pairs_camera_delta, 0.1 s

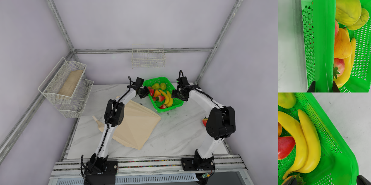R 317 32 915, 11 19 98, 97 20 -14, 76. L 84 13 1009, 59 18 79, 69 -62 -37, 18. Camera 860, 0 -66 -75

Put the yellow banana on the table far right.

R: position x=-21 y=-6 z=+7 rotation rx=-5.2 ry=+1.5 rz=+2.0 grip=+1 | L: position x=+0 y=+0 z=+0 rotation rx=+0.1 ry=+0.0 rz=+0.0 grip=-5
